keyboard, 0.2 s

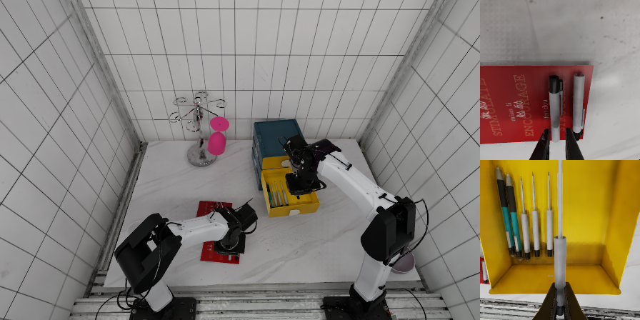R 206 722 459, -1 99 12, 99 -1 13, 9. L -26 874 309, 3 100 4, 100 -3 -9, 14. Camera 906, 0 77 64, 100 -1 0

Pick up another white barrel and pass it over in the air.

R> d1 f17 w5 x9 L> a3 f9 s2 k2 j1
